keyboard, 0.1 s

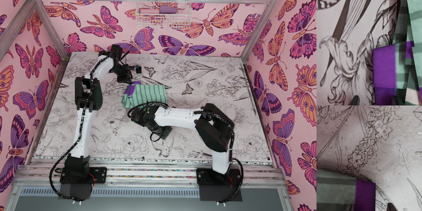R 44 874 392, 26 92 29, 75 0 -67, 31. L -141 901 717, 45 88 12, 1 13 -99, 32. Camera 926, 2 86 52, 100 -2 0

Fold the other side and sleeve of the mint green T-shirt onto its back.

-
